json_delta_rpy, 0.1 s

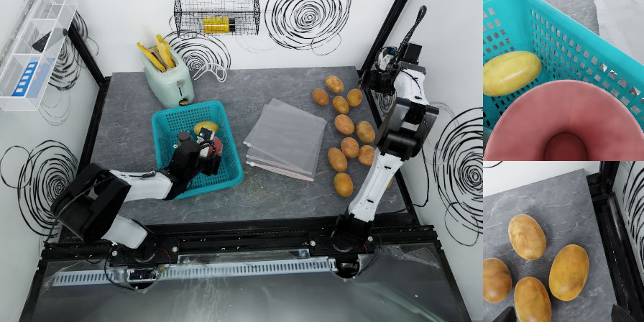R 540 -497 137, 64 6 -76, -15 -97 -20, 77. L 309 101 80, 75 -40 -53, -47 -88 -1, 75. Camera -198 27 901, 49 -3 -87, -5 -100 1

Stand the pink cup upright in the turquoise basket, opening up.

{"left": {"position": {"x": 0.1, "y": -0.5, "z": 0.2}, "grip": 0.37}}
